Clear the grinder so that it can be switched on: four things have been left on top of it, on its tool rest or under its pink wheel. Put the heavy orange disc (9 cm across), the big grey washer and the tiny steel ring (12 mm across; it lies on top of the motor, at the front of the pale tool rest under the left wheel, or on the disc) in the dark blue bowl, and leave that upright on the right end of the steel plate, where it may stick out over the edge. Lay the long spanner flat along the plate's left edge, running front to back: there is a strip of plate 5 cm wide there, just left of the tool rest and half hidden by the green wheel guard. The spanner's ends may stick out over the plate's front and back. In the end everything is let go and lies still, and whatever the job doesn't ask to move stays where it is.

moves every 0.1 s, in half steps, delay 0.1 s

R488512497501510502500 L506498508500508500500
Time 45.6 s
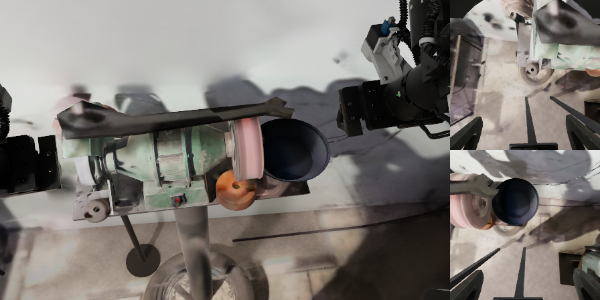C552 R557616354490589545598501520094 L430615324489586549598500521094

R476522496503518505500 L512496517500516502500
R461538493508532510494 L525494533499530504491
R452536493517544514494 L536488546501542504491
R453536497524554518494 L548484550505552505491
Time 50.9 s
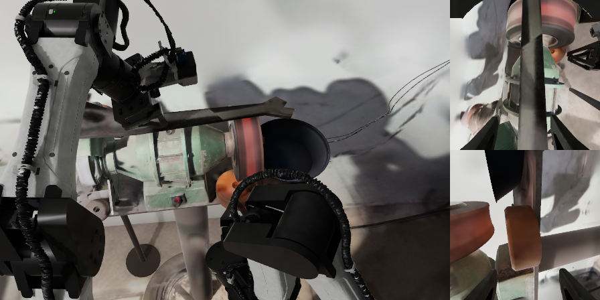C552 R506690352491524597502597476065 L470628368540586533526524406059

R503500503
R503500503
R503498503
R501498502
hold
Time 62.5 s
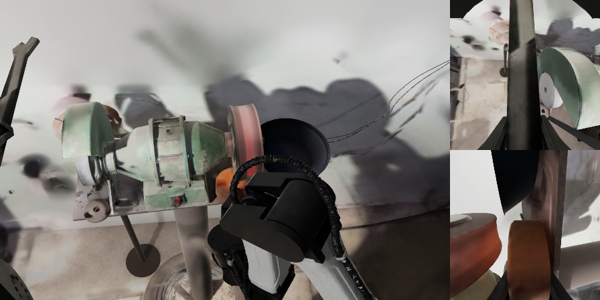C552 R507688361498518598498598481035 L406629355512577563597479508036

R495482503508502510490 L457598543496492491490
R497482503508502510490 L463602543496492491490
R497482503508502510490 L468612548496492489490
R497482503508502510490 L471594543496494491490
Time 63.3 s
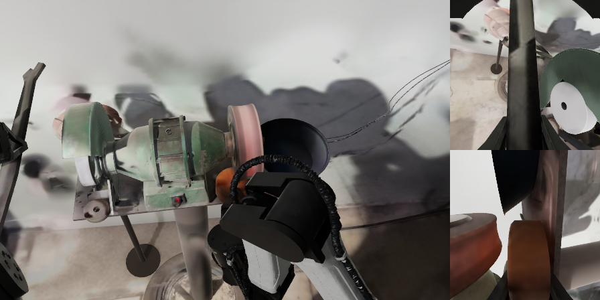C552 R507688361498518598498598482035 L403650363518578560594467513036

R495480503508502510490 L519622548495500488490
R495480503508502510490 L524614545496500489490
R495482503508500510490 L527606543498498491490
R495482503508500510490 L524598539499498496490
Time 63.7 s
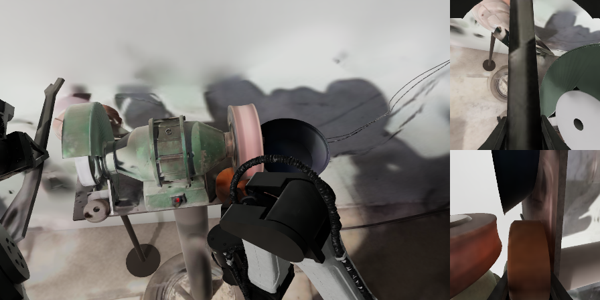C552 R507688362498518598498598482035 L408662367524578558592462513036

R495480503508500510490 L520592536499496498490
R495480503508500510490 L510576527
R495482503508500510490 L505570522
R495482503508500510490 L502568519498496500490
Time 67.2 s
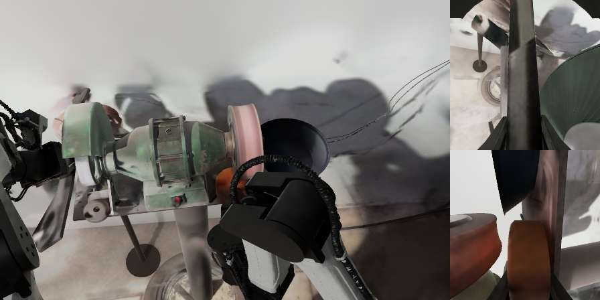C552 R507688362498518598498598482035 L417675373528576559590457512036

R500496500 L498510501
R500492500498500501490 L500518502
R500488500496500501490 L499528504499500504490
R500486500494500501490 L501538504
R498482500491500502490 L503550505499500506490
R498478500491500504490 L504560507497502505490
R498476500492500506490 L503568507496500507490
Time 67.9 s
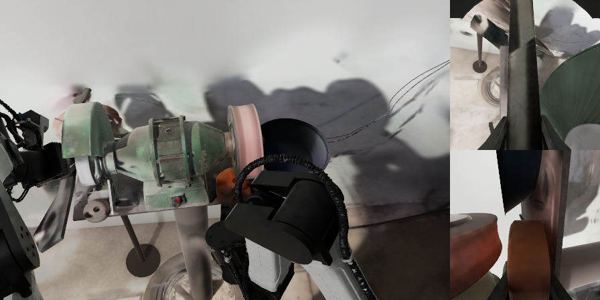C552 R507687361499522598501598478035 L418677373528576559590458511036

R498476501494500507490 L498574508496500507490
R496478501496498507490 L497584505494500507490
R496480501498500508490 L495586505492500508490
R496480501500500510490 L495576503492498508490
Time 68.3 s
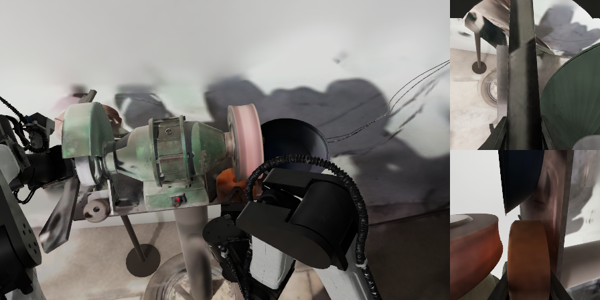C552 R507686361499524597502597476035 L419681374529576559590458510036

R496480501500500510490 L495570503494498509490
R496480501500500508490 L494566501496498509490
R495480503500500508490 L493568503496498509490
R495480503500498508490 L492560498494498507490
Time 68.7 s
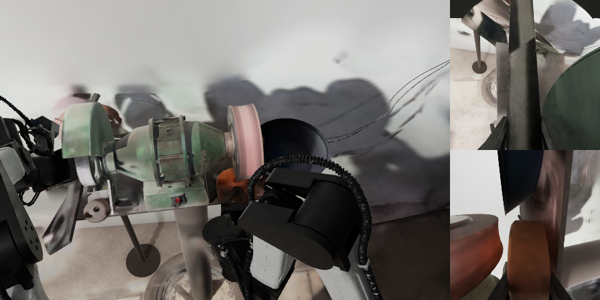C552 R507686361499525597501597475035 L419683375528576559591459510036

R495480503500498508490 L492548498492498506490
R495480503500498508490 L492538498492498506490
R496480501502500509490 L494536499494498507490
R496482501502500509490 L494536499494498507490
R496482501502500509490 L492538498492498506490
R496480501502500509490 L492538498492498506490
R496480501502500509490 L492538498492498506490
R496482501502500509490 L492538498494498507490
R496482501502500509490 L492536498494498507490
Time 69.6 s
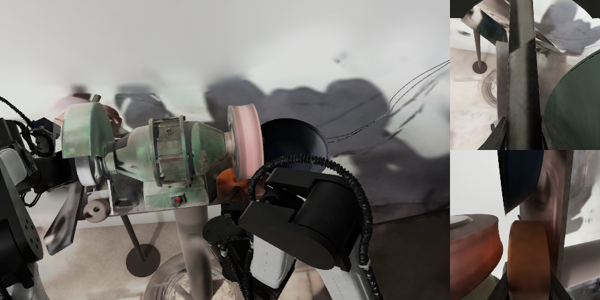C552 R507686361499525597501597475035 L419684375528576559591459510036

R496480501502500509490 L492536498494498507490
R496480501502500509490 L494534499495498505490
R496482501502500509490 L494534499495498505490
R496482501502500509490 L494534499495498505490
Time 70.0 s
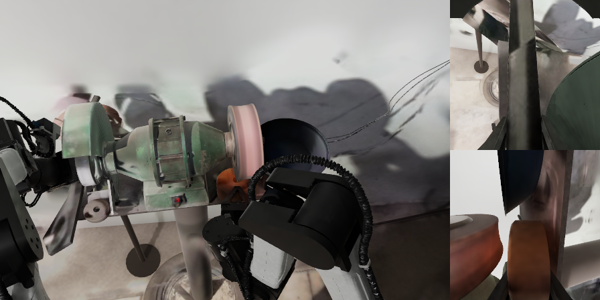C552 R507686361499525597501597475035 L419685375527576559591460510036

R496480501502500509490 L494534499495498505490
R496482501502500509490 L494534499495498505490
R496482501502500509490 L496534499495500503490
R496480501502500509490 L496534499495500503490
R496480501502500509490 L496532499495500503490
R496482501502500509490 L496532499
R496482501502500509490 L496530499
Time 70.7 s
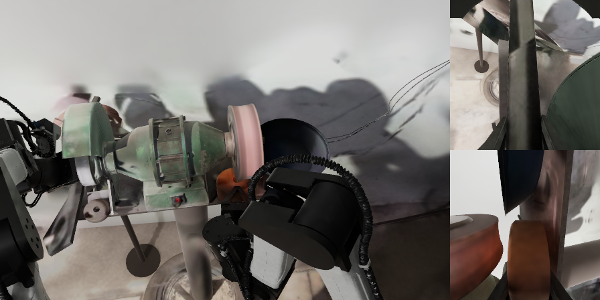C552 R507686361499525597501597475035 L419685375527577558591460511036

R496482501502500509490 L496530499
R496482501502500509490 L496530499
R496482501502500509490 L496530499
R496482501500500508490 L496528499
R496482501503500507490 L496516501
R496484501503500507490 L495506503
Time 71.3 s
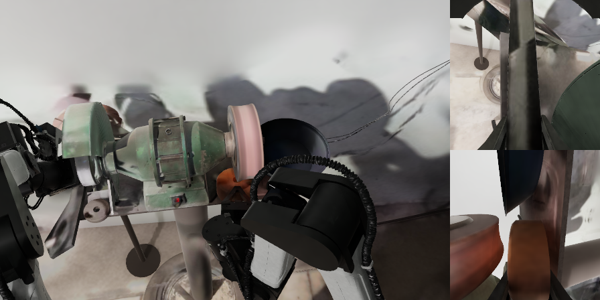C552 R507686361499526597500597474034 L419688374527578556591460512036

R497486503503500505490 L495500505
R498486501503500505490 L495498505
R498486501503500505490 L495500503
R498486501503500505490 L495500503
R497486503503500505490 L495500503
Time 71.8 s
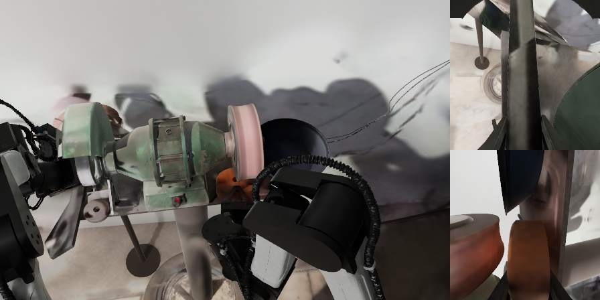C552 R507686361499526597500597474034 L419689374527579556591461512036

R498486501503500505490 L497500503
R498486501503500507490 L497500503
R497486503504500507490 L497500503
R497488503505500505490
R497488503505500505490
R497486503504500507490 L500502502
R498488501504500507490 L501502502501498502490
R497488503504500507490 L505504503
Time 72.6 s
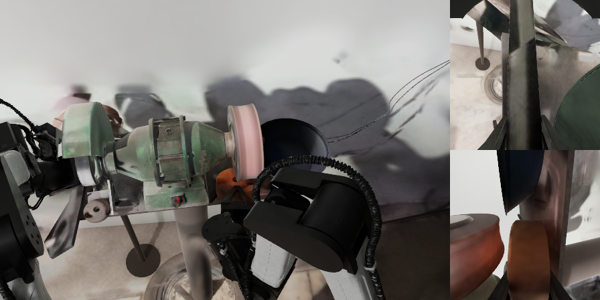C552 R507686361499526596500596474034 L419689375526578556591461512036

R497488503504500507490 L508504502
R497486503504500507490 L508506500502496500490
R497486503504500507490 L507506497
R497486503504500507490 L505506497500492500490
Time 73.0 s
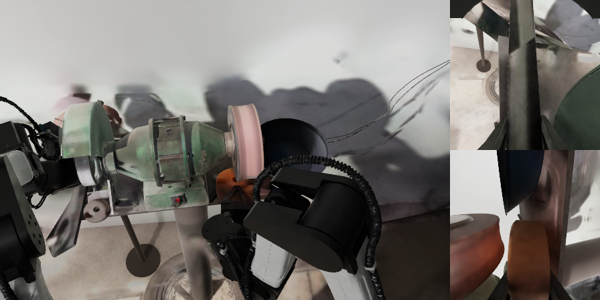C552 R507686361499526596500596474034 L420690375525578557592463510036

R497488503504500507490 L504500499500492498490
R497488503504500507490 L502498500500492498490
R498488501505500505490 L500498498500494498490
R498488501504500507490 L500500498
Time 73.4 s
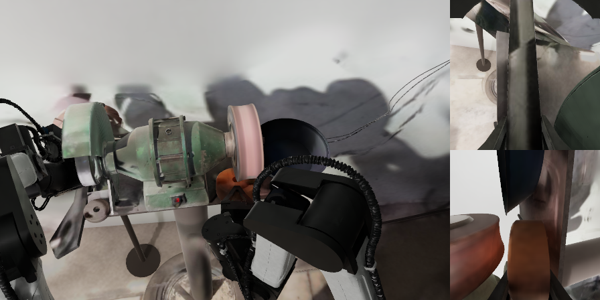C552 R507686361499526596500596474034 L420690375525578557592463511036

R498488501504500507490 L499502496
R497488503504500507490 L499506494498494500490
R497488503505500505490 L500508492496494499490
R498488501505500505490 L500510492497494497490
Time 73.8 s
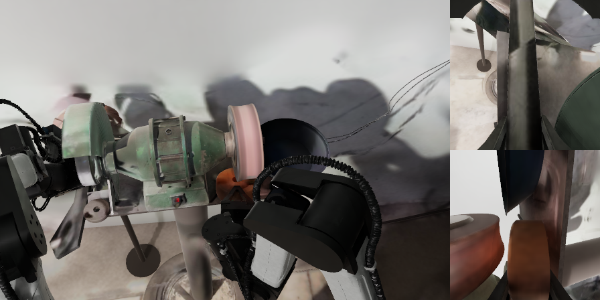C552 R507686361499526596500596474034 L420691375524578557592463512036

R497488503504500507490 L500512490497494497490
R497488503504500507490 L502514490495494497490
R498488501504500507490 L503518488495494497490
R498488501504500507490 L503518486493494496490
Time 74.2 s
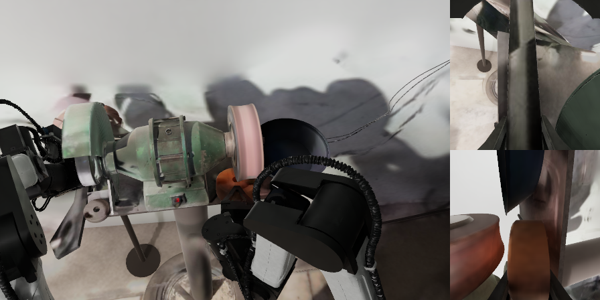C552 R507686361499526596500596474034 L420691375524578558592463512036

R497488503505500505490 L503518486493494496490
R497488503505500505490 L503518486493494496490
R497488503504500507490 L503518486493494496490
R498488501504500507490 L501516486493494496490
R497488503504500507490 L503518486493496496490
R498488501505500505490 L503518486493496496490
R498488501505500505490 L503518486493496496490
R497488503504500507490 L503518486493494496490
R498488501505500505490 L503518486493494496490
R498488501505500505490 L503518486493496496490
R497488503504500507490 L503518486493496496490
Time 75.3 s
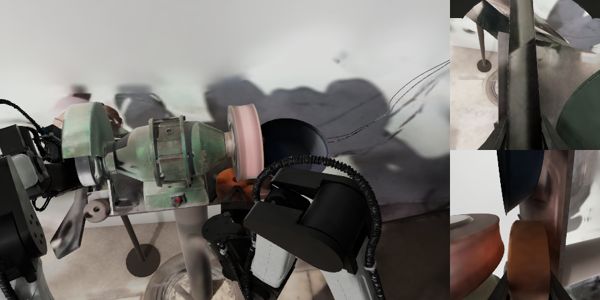C552 R507686361499526596500596474034 L420691376524578558592463512036

R497488503504500507490 L503518486493496496490
R498486500504500507490 L503516486493496496514
R499486496504500507490 L503518486493496496510
R499486494505500505490 L503516486493496496509
R500484490505500505490 L503522480488494497500
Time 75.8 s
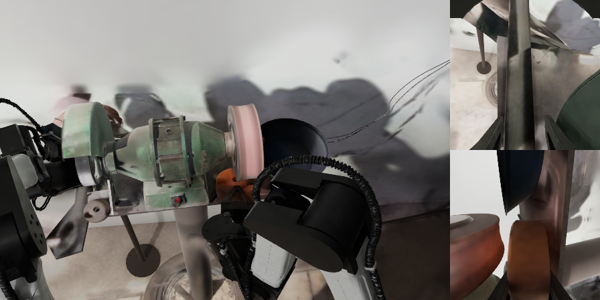C552 R507686361499526596500596474034 L420690376524577559592463511046

R503484488505502505490 L497510479490494498500
R501484488505502505490 L491498477490494498500
R500484490505502505490 L478480470494494501500
R500484492505502505490 L471460464498496501500
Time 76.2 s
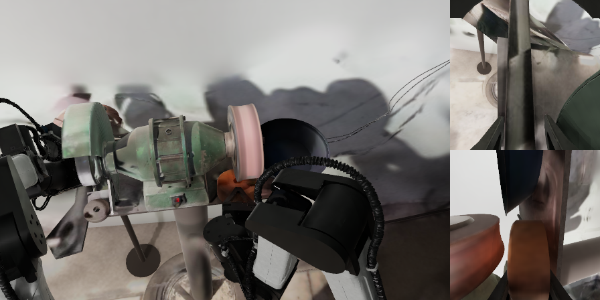C552 R508686360498527596500596473034 L420690377524577559592463511046

R501484494505504505490 L461444450500498508500
R503484497505504505490 L454430436503500513500
R501484496505504503490 L463438415505508515508
R501484496505504503490 L473456399503514515508
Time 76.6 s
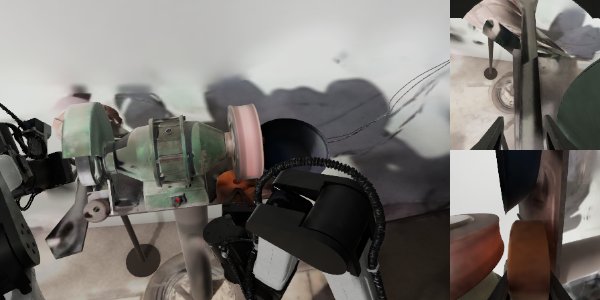C552 R507686360498527596499596473034 L411680373517573566595470510049

R501484496505504503490 L488478405499514512500
R501484496505504503490 L501486402500518510500
R502484499505504503490 L512486398504524509500
R502484499505504503490 L517482395506526510500
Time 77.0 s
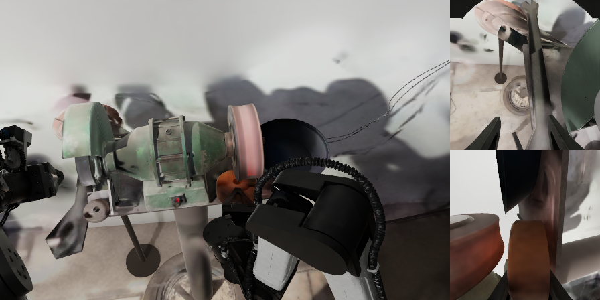C552 R507686359498527596499596473034 L407676361515571568597478502053

R502484499505504503490 L523478393510528509508
R502484499505504503490 L534480391512532509508
R502484499505504503490 L542488399511530505500
R502484499505504503490 L556492404515534506500
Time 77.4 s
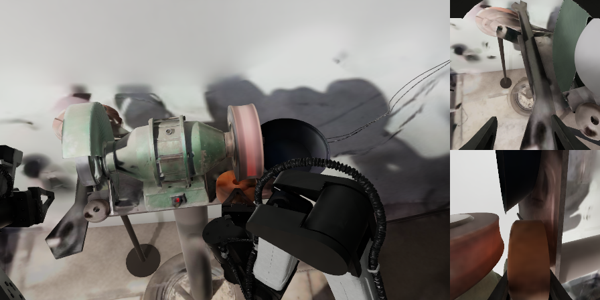C552 R507686359497527596500596473034 L406672349516567573599486491061

R504484499505504503490 L567496409518538504500
R504484499505504503490 L580502422520544503506
R504484499505504503490 L587504438522546501506
R504484501505504503490 L596512461521550497505
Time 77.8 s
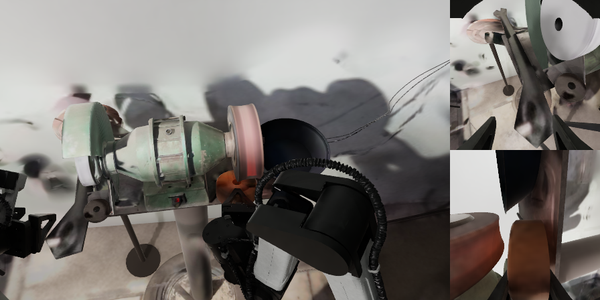C552 R507686359497527596500596473034 L413670338525558577596497471066

R502484500505504503490 L596514476518546494500
R502486500505504503490 L578512482513536491500
R502488500505504503490 L570518490505526487500
R504488501505504503490 L559522495499516485500
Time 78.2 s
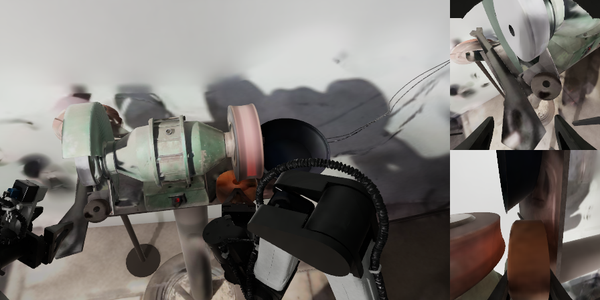C552 R507685359497527596499596473034 L420670338537551578589505454068

R504488501505504503490 L554528498495510485500
R504488501505504503490 L544528498495506485500
R504488501505504503490 L535526498494504484500
R504488501505504503490 L531526497492502484500
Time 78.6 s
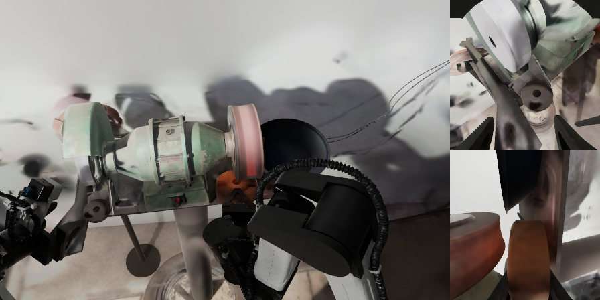C552 R507685359497527596500596473034 L425671340541549577586508450068

R504488501505504503490 L531526497490500483500
R501486502505504503490 L532526495490500483500
R501486502505504505490 L529528492488498483500
R500486502505504505490 L523528489486498482500
